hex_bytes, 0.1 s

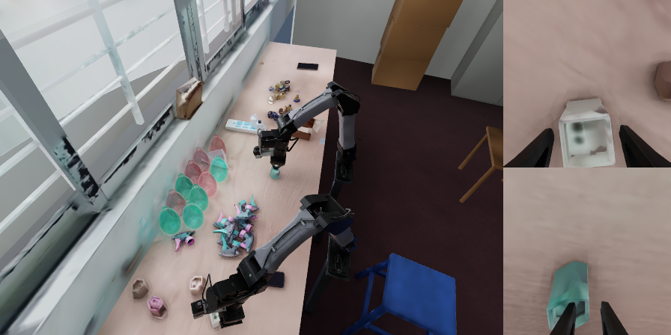R 114 890 858, -9 99 12, 13 -11 99, 26. L -100 894 228, -45 88 -14, -31 -1 95, 67. Camera 949, 0 73 69, 100 0 0

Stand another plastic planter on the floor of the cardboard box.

8047FD7F7800800800B6F80080080080080080044E
